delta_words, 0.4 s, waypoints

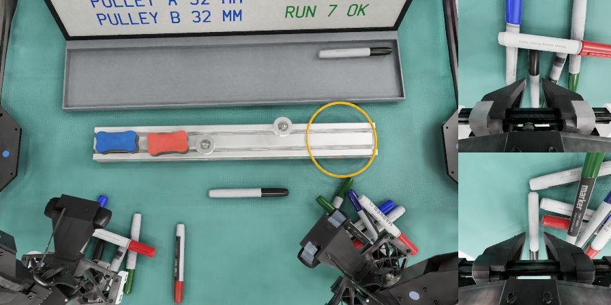R 206 668 -77, 3 100 1, 65 -3 76, 29. L -238 665 -73, -1 100 2, 98 1 -21, 25. Camera 681, -1 98 20, 100 1 0

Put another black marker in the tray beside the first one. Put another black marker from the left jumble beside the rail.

R left 4 down 2 cw 1 close 29 L down 2 tipaway 1 close 25
